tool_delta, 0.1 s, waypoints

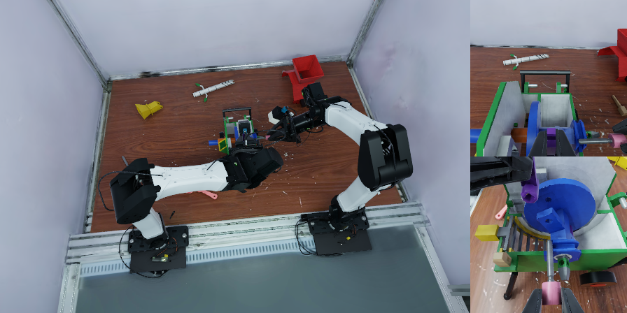R 108 789 488, -85 52 -9, -8 4 100, 15. L 12 736 451, -8 33 94, 100 -2 9, 6. Camera 936, -2 89 46, 100 2 0

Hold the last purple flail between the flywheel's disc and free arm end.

R514498505500503500485 L501499499501500501494
